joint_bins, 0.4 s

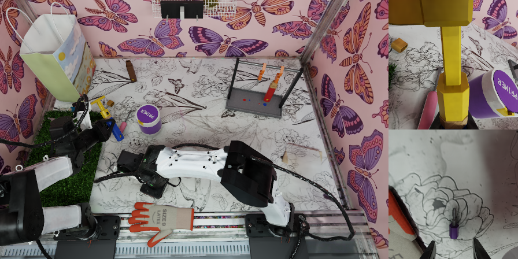R joints 73 120 89 -55 1 5, 124 86 40, 2 7 -100, 93 -38 0, 37. L joints 8 78 20 26 31 -19, 341 261 104, 80 -42 -43, -13 -82 56, 20. Camera -93 -21 849, 47 -2 -88, -2 -100 2

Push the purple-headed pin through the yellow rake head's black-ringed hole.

128 128 126 130 128 128 104 128 128 128 128 128 128 22
